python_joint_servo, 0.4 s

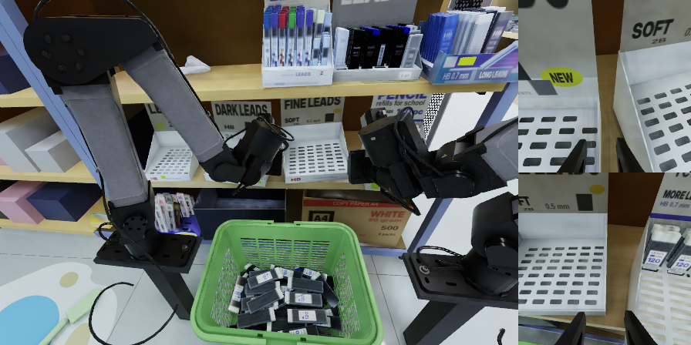R joints 61 62 12 16 47 25, 226 -145 88, 91 14 -40, 16 -99 2, 38. L joints -60 96 27 35 -48 -28, 283 76 58, 92 -11 -38, -12 -99 0, 30. Camera -244 -1 405, 78 17 -61, 15 -99 -8
right.servo_j([1.062, 1.076, 0.212, 0.273, 0.823, 0.442])
right.gripper.move(0.038)
left.servo_j([-1.051, 1.680, 0.466, 0.610, -0.832, -0.487])
left.gripper.move(0.030)

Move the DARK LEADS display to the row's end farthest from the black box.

left.servo_j([-0.975, 1.802, 0.503, 0.821, -0.769, -0.392])
